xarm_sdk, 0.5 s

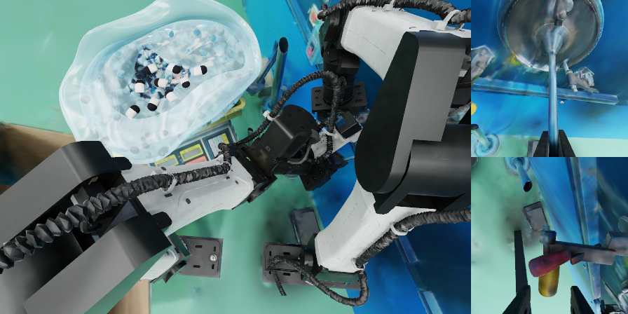R 322 -203 570, -18 -29 -94, -1 -96 29, 35. L 207 -188 616, 15 -89 -42, -92 -28 27, 8. Camera 52 -2 1071, 32 6 -95, 7 -100 -4
right.set_servo_cartesian([321.5, -202.7, 570.0, 162.6, 9.4, -3.7])
right.set_gripper_position(313)
left.set_servo_cartesian([206.6, -187.6, 616.2, 147.4, -59.7, -43.9])
left.set_gripper_position(68)

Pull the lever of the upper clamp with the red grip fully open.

right.set_servo_cartesian([319.1, -197.6, 584.3, 163.2, 9.2, -4.3])
right.set_gripper_position(317)
left.set_servo_cartesian([206.7, -187.6, 616.2, 147.4, -59.7, -43.9])
left.set_gripper_position(0)
